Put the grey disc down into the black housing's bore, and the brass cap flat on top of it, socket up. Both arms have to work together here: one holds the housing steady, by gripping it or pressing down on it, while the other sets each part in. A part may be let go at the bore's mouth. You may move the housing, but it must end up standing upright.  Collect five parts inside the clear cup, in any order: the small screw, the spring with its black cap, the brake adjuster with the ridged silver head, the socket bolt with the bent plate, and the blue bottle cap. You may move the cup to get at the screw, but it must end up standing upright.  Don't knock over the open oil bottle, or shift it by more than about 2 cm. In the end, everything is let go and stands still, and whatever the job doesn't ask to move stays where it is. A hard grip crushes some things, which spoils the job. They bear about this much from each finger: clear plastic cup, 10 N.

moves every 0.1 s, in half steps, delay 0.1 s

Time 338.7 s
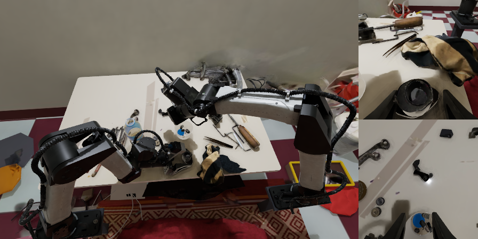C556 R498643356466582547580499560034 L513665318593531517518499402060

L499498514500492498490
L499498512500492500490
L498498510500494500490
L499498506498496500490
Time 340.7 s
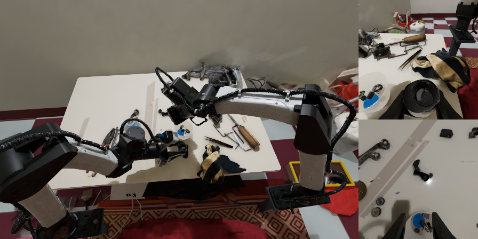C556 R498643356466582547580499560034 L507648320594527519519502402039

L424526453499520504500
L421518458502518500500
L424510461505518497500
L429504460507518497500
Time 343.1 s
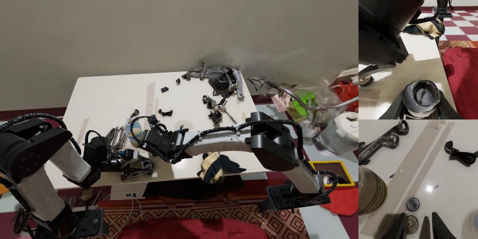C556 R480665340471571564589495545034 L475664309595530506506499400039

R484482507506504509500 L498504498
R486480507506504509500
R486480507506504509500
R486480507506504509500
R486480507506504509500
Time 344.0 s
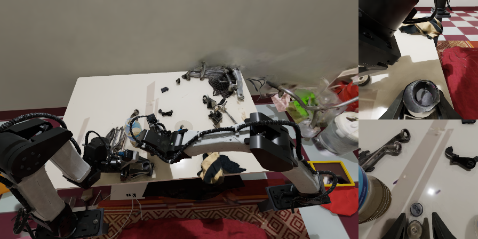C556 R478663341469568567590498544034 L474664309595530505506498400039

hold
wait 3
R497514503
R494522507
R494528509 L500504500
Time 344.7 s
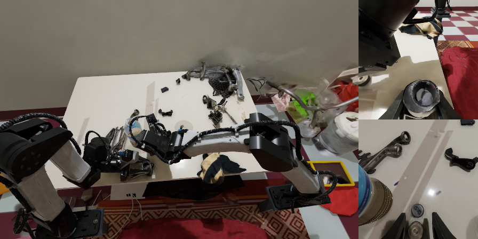C556 R478663341469567568590498543034 L474664309595530505506498400039

R498522508
R498514510
R497510512500502500500
R495512513
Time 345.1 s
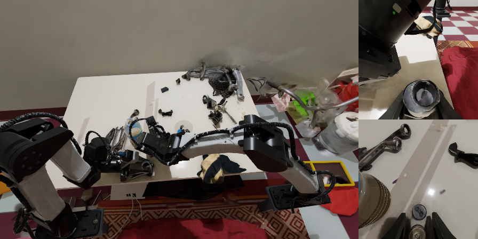C556 R477666341469567567590498543034 L474664308595530505505498400039

R497518516
R501520516
R503514515
R504508511
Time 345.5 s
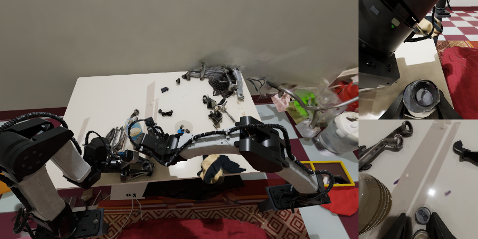C556 R476669341469567567590498543034 L474664309595530505505498400039

R504504509
R504504509
R506504509
R506504511
R504504509
R505504507
R505504507
R503504505
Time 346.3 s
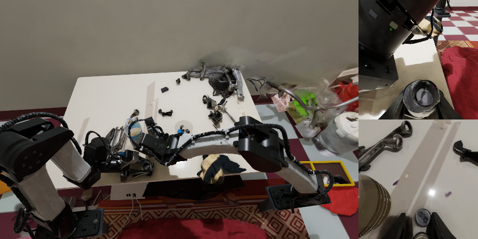C556 R476669342469567568590498543034 L474664309595530505505498400039

R502504500
R502504498
hold
hold
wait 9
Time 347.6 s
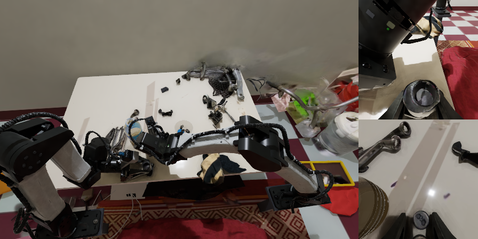C556 R476669343469567568591498542034 L474664309595530505506498400039

hold
hold
hold
R502502498498500500495
R502502498498500500495
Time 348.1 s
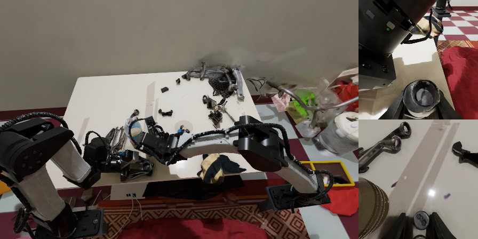C556 R476669343469567568591499542034 L474664309595530505506498400039

R502502498498500500490
R502502498498500498490
R504502499498500498490
R504502499498500498490
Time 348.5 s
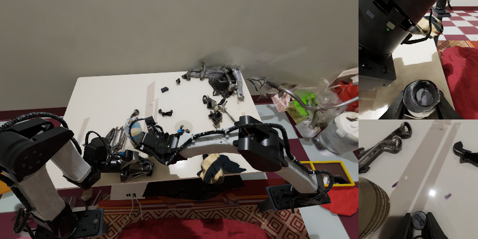C556 R475669343469567568590499543022 L474664309595530505506498400039

R504502499498500498490
R504502499498500498490
R504502499498500498495
R504502499498502498495
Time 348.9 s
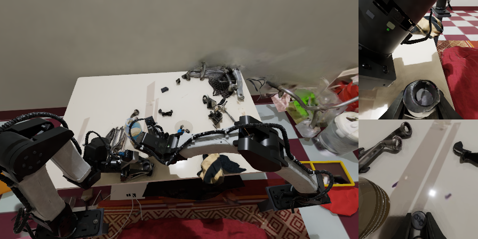C556 R475669343469567568590499543020 L474664309595530505506498400039

R509484496498500498495
R513464495498500498505
R516444493
R520426492
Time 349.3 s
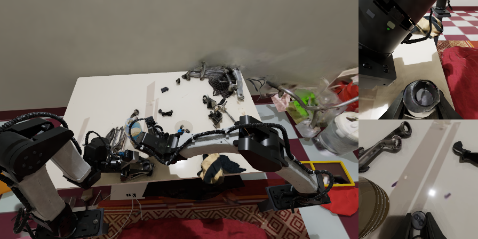C556 R476669343469567568590499543020 L474664309595530505506498400039

R513430495
R500430500504502509500
R489434502505502513500
R487438503505502515500
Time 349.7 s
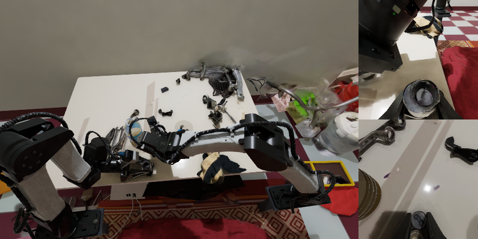C556 R480668341474571565590493543020 L474664309595530505506498400039

R485436505506502518500
R483436504506502518500
R483440504507502516500
R483456504505502513500
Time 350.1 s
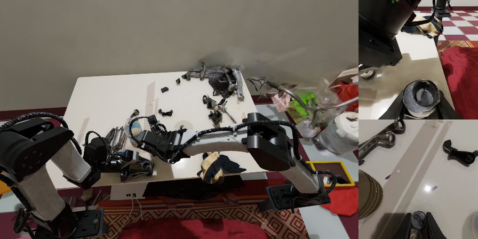C556 R480664341473570566590494543020 L474664309595530505506498400039

R487476503504502509500
R489490504503502507500
R491492504503502505500
R493494505
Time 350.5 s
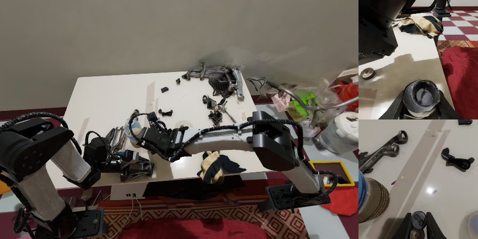C556 R479661341471569566590497543020 L474664309595530505506498400039

R493494505
R495496503
R495498503
hold
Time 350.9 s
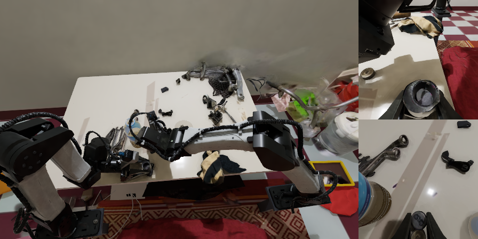C556 R479660342470568567591498542020 L474664309595530505506498400039

R500504500
R500506498
R502508498
R502508500
R502508500
R502508498
R502508498
R502508498
R502508500
R496470479502490502500
R490434459505480507500
R484428443504466509500
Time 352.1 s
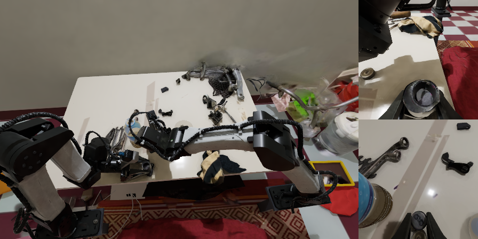C556 R478659342470567568591499542020 L474664309595530505506498400039

R475424427506454509500
R469434418506446509500
R470454412505442507500
R472470404503440505500
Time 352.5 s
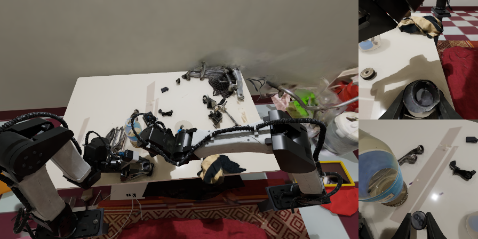C556 R477651335458564565584500554020 L474664309595530505506498400039

R469474397503438507500
R472482402503440507500
R477486407502440509500
R482498422503450507500
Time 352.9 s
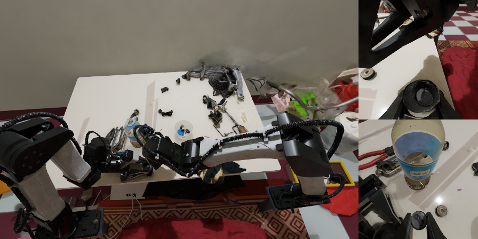C556 R475651322443564552566498575020 L474664309595530505506498400039

R483502437501458506500
R483500445500466508500
R484498452500472508500
R486502458499476506500
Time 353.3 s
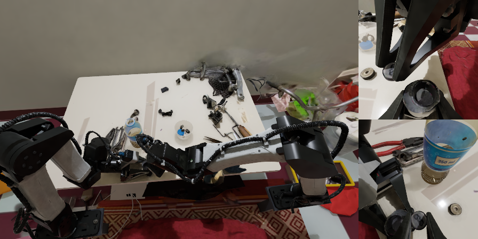C556 R474654316436563543554497584020 L474664309595530505506498400039

R488504463499480504500
R489508467497484503500
R491516467498486502500
R491524467498486500500
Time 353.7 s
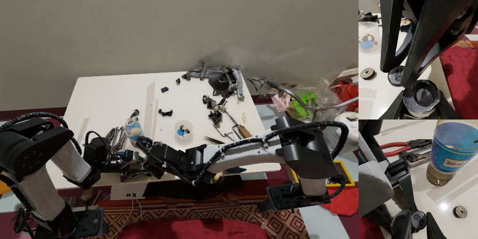C556 R472654314433562541551498586020 L474664309595530505506498400039

R493528468497486497500
R494530470497486497500
R496530472497486497500
R496528472497488497500
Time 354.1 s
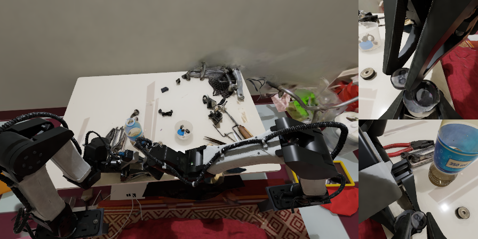C556 R472654314432561541551498586020 L474664309595530505506498400039

R496526472497488497500
R498528473497488495500
R497528475497488495500
R499524477499488496500
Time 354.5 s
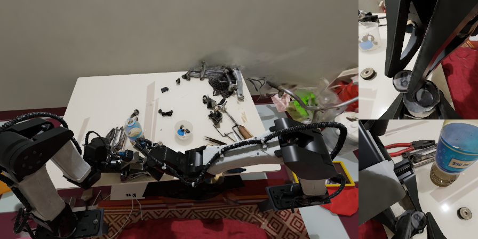C556 R471655313432562540550499587020 L474664309595530505506498400039

R501518484498492498500
R502510492
hold
hold
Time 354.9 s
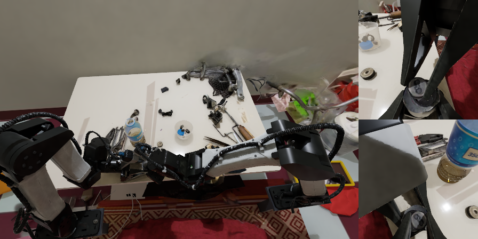C556 R471657310431563536546499589020 L474664309595530505506498400039

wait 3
R500502498
R499504494
R500504490
R501504488
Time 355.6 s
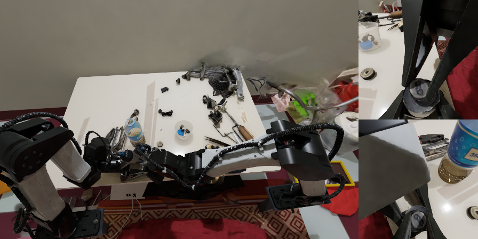C556 R471658309431563536545499589020 L474664309595530505506498400039

R499500494
hold
R501500504
R501500504
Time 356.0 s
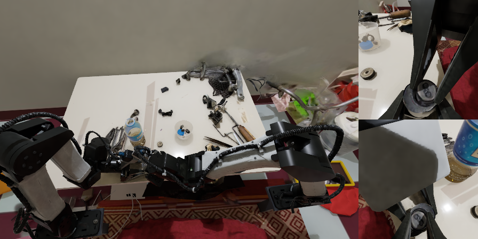C556 R471658308431563535544499590020 L474664309595530505506498400039

hold
R501500504
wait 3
R501498504
R501498504500504500500
hold
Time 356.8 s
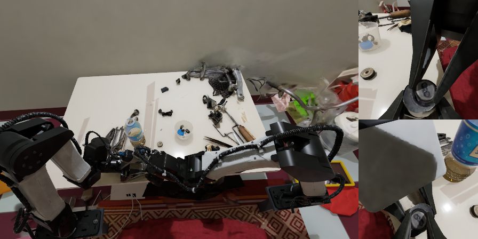C556 R471658308431563536545499589020 L474664309595530505506498400039

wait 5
R498498498
hold
hold
hold
hold
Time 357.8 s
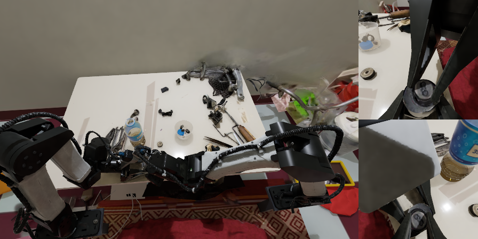C556 R471658309431563537547499588020 L474664309595530505506498400039

R497498497
R497498497
hold
hold
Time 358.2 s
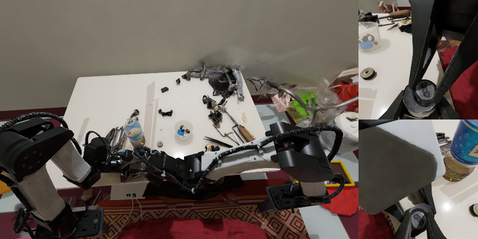C556 R471658308432563537547499588020 L474664309595530505506498400039

hold
hold
R500500500500498500514
R498500500500498500514
R498498502500500500509
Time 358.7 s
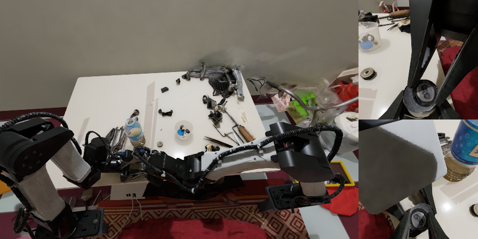C556 R471658308432563538547498588028 L474664309595530505506498400039

R498500498
hold
R501504496
R500502498
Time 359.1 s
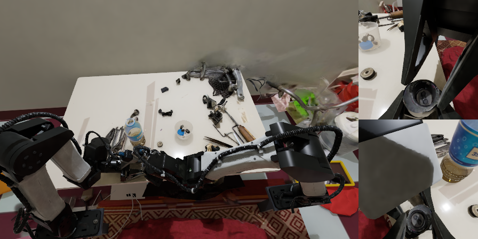C556 R470657309432562538547498588033 L474664309595530505506499400039

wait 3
R509474498
R516446499
R516448499
R512448501
R503446503501500506500
R501448504502500509500
